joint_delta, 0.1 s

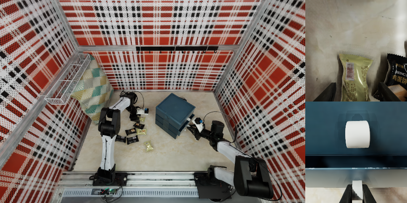R joints -5 70 21 12 -48 -29, 297 -208 112, 61 69 -39, 75 -66 -1, 13. L joints -12 130 102 -60 20 81, 423 161 30, -3 -34 -94, -100 5 1, 61. Camera -120 49 895, 64 0 -77, 0 -100 0

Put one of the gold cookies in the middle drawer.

R396447491301389333487 L498516494526495494501
